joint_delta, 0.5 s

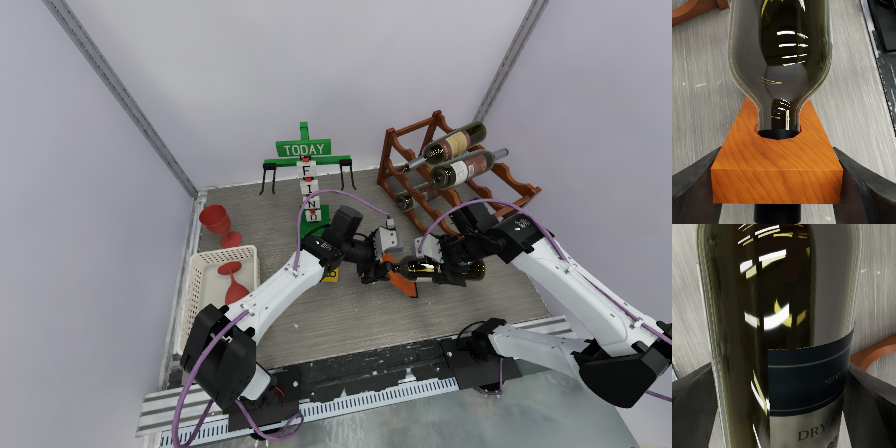R joints 20 67 65 -70 -19 -59, 199 -206 175, 16 41 -90, 98 -17 10, 74. L joints -45 94 72 -21 46 33, 223 -67 190, -14 -88 -46, -99 16 0, 62. Camera -27 107 824, 53 -8 -84, -17 -99 -1

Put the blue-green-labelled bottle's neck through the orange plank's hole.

R500500500497495498485 L501496500494495503478
